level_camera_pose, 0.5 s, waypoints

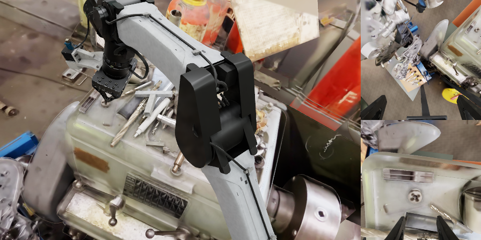R -83 490 421, -15 98 12, 28 -8 96, 44. L -328 254 110, -11 89 45, 96 -2 29, 95. Camera 558, 14 80 58, 98 -18 0
R479622355485598512528492596044 L418564277489589545596498529095

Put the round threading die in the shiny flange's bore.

R477628353484598510525494597043
